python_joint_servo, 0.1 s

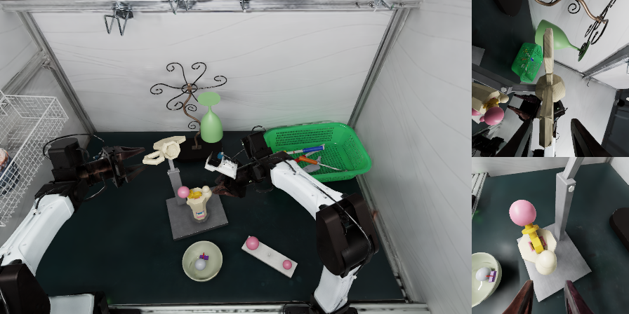R joints 27 100 79 -34 -42 -41, 335 -12 185, 9 78 -62, 99 -13 -3, 35. L joints 5 74 56 -5 58 -92, 362 199 289, 57 -80 -21, 42 6 90, 45. Camera -140 -65 878, 65 0 -76, -1 -100 0
right.servo_j([0.469, 1.743, 1.379, -0.590, -0.724, -0.720])
right.gripper.move(0.035)
left.servo_j([0.094, 1.298, 0.980, -0.086, 1.008, -1.611])
left.gripper.move(0.045)

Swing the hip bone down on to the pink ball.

right.gripper.move(0.034)
left.servo_j([0.081, 1.300, 0.952, -0.057, 1.004, -1.612])
